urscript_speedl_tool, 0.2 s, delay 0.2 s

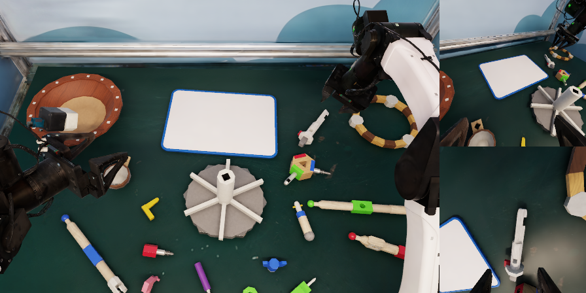R 285 600 518, -14 96 23, 83 24 -51, 46. L -212 506 324, 60 29 74, 80 -19 -57, 97. Camera 703, 1 84 54, 100 -1 0

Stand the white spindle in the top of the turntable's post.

speedl(in_tool([-0.011, -0.012, 0.026, -0.02, -0.09, 0.10]), a=5) # right
rq_move(134) # right
speedl(in_tool([0.000, 0.000, 0.000, 0.00, 0.00, 0.00]), a=5) # left
rq_move(0) # left
